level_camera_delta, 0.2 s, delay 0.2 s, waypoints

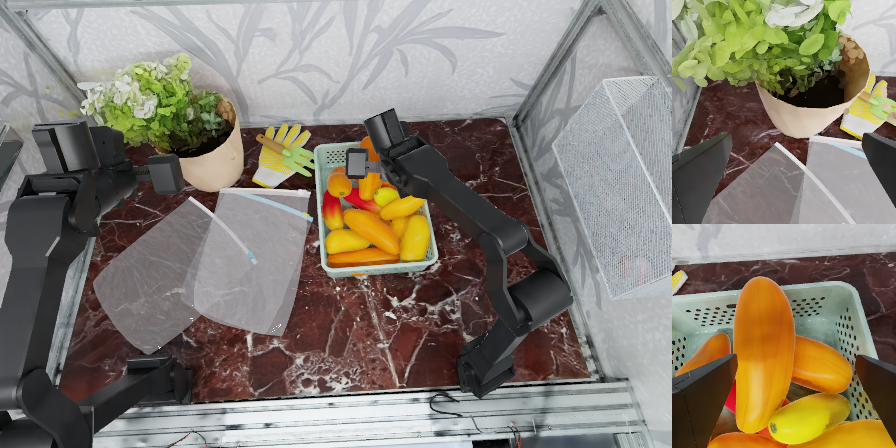R 111 682 482, 1 77 64, 100 1 -3, 79. L -350 549 379, -5 65 76, 100 -1 7, 86. Camera 834, 0 90 43, 100 0 0

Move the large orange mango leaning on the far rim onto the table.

R468527517496502501502 L500500500
